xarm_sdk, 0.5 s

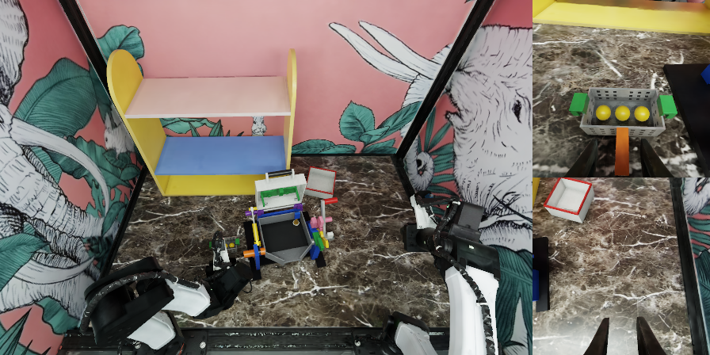R 238 -355 221, 64 -1 -77, 0 -100 1, 23. L 250 178 34, 87 13 -48, 15 -99 0, 37. Camera -112 36 878, 64 0 -77, -1 -100 0
right.set_servo_cartesian([238.3, -354.9, 220.9, 179.4, -39.9, 0.2])
right.set_gripper_position(211)
left.set_servo_cartesian([250.0, 178.2, 34.3, 179.9, -61.4, 8.9])
left.set_gripper_position(338)

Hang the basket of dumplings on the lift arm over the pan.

right.set_servo_cartesian([238.1, -354.7, 221.1, 179.4, -40.0, 0.3])
right.set_gripper_position(214)
left.set_servo_cartesian([249.9, 176.1, 26.5, 179.8, -60.2, 6.8])
left.set_gripper_position(341)
